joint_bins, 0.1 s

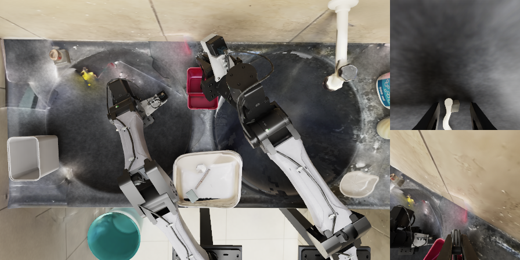R joints 34 144 134 -23 -7 8, 564 205 166, 62 56 -55, 56 -81 -19, 12. L joints 27 163 122 -50 -2 80, 431 417 -157, -5 2 -100, -80 -60 2, 39. Camera 436 214 873, -6 1 -100, 0 -100 -1

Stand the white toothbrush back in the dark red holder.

128 128 128 128 128 128 106 128 128 127 128 128 128 85
